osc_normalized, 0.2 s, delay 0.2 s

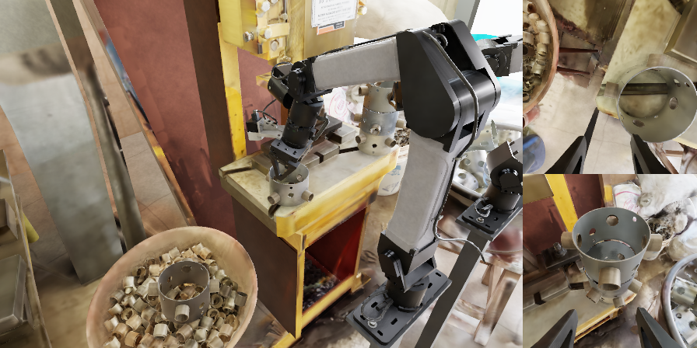R 278 -166 214, 75 -42 -51, -49 -87 0, 56. L 333 185 126, 26 12 -96, 39 -92 -1, 44. Camera -134 585 568, 66 -47 -59, -61 -79 -5

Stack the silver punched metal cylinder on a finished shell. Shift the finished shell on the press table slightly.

[-0.004, 0.004, -0.005, -0.003, 0.012, 0.016, -0.23, 0.016, -0.018, -0.015, -0.021, -0.007, 0.016, 0.04]
